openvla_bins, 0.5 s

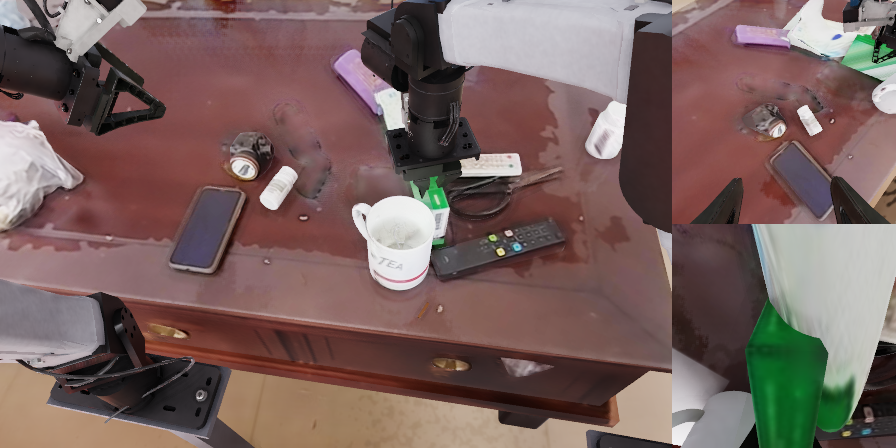R 125 -47 632, 11 59 80, 98 -17 -1, 13. L -223 -149 543, 64 5 77, 58 63 -52, 63. Camera 554, -9 -58 -81

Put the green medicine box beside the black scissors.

132 99 63 139 122 132 0 128 128 128 128 128 128 176
